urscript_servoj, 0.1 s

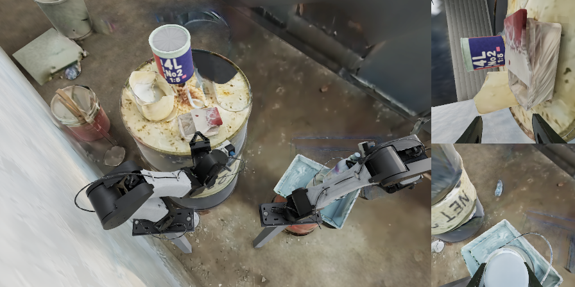R joints -79 123 62 -35 -51 -93, 189 -510 858, 75 20 -62, 23 -97 -4, 34. L joints -58 72 15 23 -60 58, 258 83 986, 95 11 -29, -28 -5 -96, 53. Camera -198 48 1816, 46 -3 -89, -6 -100 -1
servoj([-1.3803, 2.1402, 1.0899, -0.6082, -0.8904, -1.6292]) # right
rq_move(162) # right
servoj([-1.0142, 1.2601, 0.2595, 0.4000, -1.0427, 1.0186]) # left
rq_move(109) # left

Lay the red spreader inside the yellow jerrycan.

servoj([-1.4056, 2.1512, 1.1083, -0.6231, -0.9503, -1.6619]) # right
rq_move(255) # right
servoj([-1.0320, 1.2706, 0.2115, 0.4880, -1.0259, 1.0857]) # left
rq_move(110) # left
